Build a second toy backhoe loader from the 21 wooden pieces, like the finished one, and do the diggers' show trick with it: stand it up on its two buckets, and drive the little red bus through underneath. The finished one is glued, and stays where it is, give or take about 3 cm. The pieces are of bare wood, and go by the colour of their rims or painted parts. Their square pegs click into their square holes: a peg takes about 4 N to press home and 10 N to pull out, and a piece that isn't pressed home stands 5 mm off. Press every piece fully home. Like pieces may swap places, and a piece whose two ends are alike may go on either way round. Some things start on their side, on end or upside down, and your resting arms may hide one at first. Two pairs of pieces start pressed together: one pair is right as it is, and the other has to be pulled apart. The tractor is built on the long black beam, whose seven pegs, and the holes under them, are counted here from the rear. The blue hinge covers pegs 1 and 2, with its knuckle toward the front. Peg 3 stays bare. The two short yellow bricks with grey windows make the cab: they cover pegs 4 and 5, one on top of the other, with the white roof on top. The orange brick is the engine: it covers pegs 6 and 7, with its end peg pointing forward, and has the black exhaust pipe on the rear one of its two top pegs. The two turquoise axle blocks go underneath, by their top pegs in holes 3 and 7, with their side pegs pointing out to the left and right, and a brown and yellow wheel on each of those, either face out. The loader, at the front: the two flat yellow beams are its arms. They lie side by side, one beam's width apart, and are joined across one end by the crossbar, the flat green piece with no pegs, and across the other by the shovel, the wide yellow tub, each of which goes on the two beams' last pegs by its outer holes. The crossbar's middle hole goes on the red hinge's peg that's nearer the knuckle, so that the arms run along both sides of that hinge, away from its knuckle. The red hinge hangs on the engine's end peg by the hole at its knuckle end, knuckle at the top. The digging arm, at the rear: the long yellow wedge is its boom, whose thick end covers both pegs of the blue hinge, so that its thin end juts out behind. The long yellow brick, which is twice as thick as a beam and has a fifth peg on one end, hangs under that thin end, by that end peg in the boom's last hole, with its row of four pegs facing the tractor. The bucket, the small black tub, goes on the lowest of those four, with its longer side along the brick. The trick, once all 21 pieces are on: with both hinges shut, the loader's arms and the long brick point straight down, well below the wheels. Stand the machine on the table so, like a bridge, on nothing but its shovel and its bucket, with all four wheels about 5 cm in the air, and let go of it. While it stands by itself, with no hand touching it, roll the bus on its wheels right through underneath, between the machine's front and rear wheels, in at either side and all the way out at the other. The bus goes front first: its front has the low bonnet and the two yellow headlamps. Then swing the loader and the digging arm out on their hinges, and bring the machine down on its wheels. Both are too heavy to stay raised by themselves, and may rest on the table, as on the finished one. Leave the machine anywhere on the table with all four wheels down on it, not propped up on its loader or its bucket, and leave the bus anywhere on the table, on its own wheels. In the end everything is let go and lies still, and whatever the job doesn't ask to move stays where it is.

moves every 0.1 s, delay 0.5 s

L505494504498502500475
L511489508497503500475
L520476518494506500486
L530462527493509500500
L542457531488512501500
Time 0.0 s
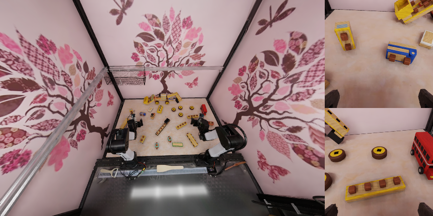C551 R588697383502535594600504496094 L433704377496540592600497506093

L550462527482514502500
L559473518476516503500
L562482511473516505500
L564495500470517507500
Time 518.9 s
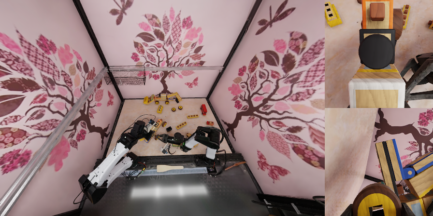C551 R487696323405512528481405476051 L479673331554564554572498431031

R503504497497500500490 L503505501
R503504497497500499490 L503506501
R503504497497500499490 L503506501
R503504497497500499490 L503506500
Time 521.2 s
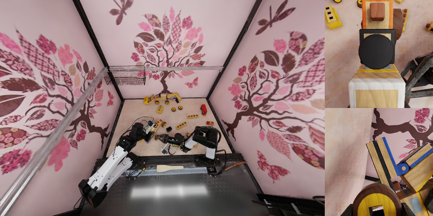C551 R487697323404510528484403481051 L478675330557561555571497430031

R502503497
R502503497
R502502498
R502501500
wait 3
R498499499
R496499499499500499490
R496498500
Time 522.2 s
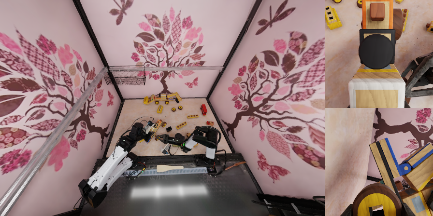C551 R488697322405511528483403482051 L479676330557561555571497430031

R496498500
R496496501
R496494501
R496493501
R496493501
R496493501
R496493501
R496493501
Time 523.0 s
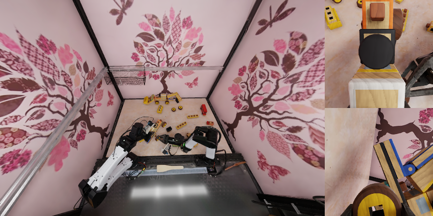C551 R488699322405513528482403483051 L478676330557561555571497430031

R496492501
R496492501
R496492501
R496492501
R495491501
R495491501
R496491501
R496492501
R496492501
R496492501
R496491501
R496491501
R496492500
R497494500
R497494500
R497494500
R497495500
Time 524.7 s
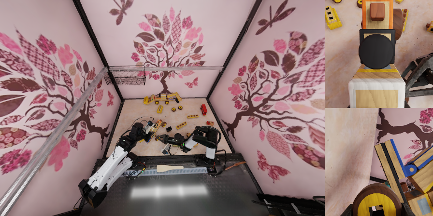C551 R488699322405514528481403483051 L478675330557561555571497430031

R497494500
R497494500
R497494500
R497494500
R497494500
R498495500
R499497501
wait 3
R501500503
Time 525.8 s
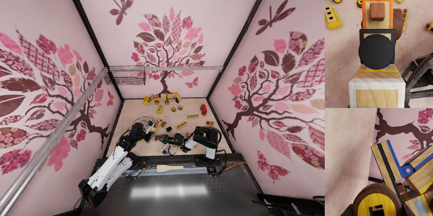C551 R487697322405512527483403483051 L478675330557561555571497430031

R502500505500501500490
R502499505
R501500504
R501500503
R501499504
R501500503
R501500503
R501500503
R501500503
R501500503
R501500503
R501500503
R501500503
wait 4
R500500499
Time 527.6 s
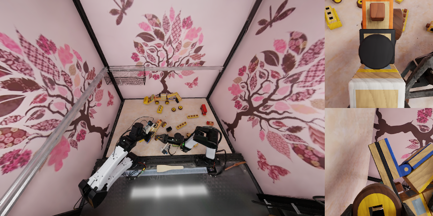C551 R487697323405512528483403483051 L478675330557561555571497430031

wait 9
R500500499
R500500499
R500501499
hold
hold
hold
hold
hold
L502500499
L503500497500502500490
L504500497
L504500497501502500490
L504500496
L504500497500502500490
L504500497500502500490
L505500497
L505500496500503500490
L506500496500504500490
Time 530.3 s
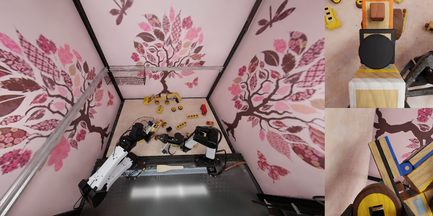C551 R487697323405512528483403483051 L479675330558561554570497429031

L507500495500504500490
L508500494499504500490
L507500495499504500490
L506501495499504499490
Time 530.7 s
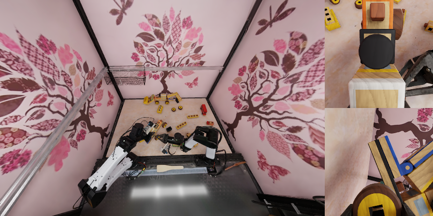C551 R487697323405512528483403483051 L479675330558561555570498429031

L504500497
L503500497
L503501498
L503501498
